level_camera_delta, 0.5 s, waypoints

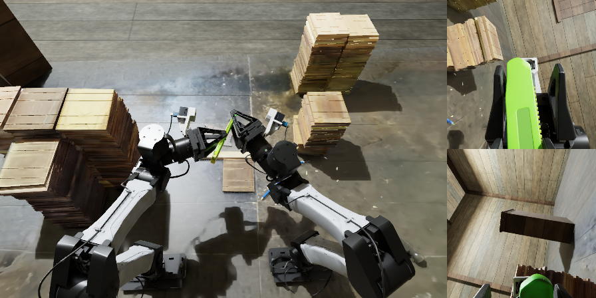R 22 554 446, -61 -21 77, -6 97 21, 51. L -11 570 395, 93 1 35, 9 -97 -23, 33. Camera 875, -1 85 53, 100 1 0

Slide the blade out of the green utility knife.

R521509455500500500487 L500493505503497499467
